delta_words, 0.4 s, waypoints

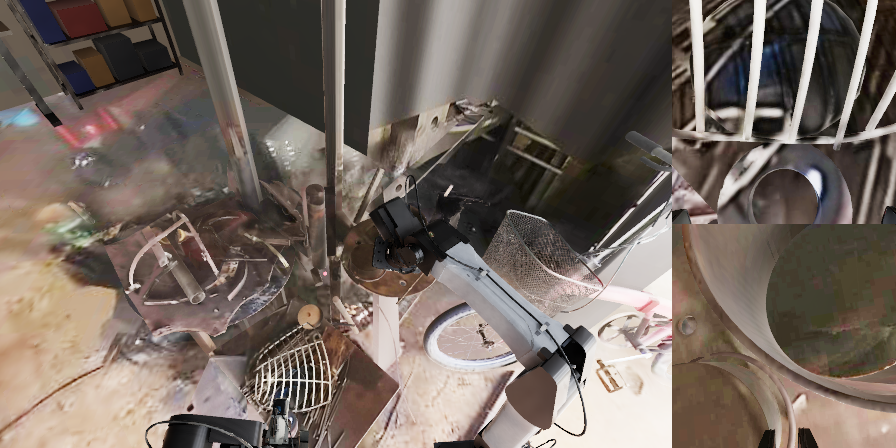R 124 622 457, -5 84 54, 99 12 -9, 13. L -135 959 169, 2 74 67, 100 1 -5, 92. Camera 1665, 0 74 67, 100 0 0

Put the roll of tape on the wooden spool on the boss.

R down 7 away 3 tipnear 1 close 1 L left 1 tipaway 0
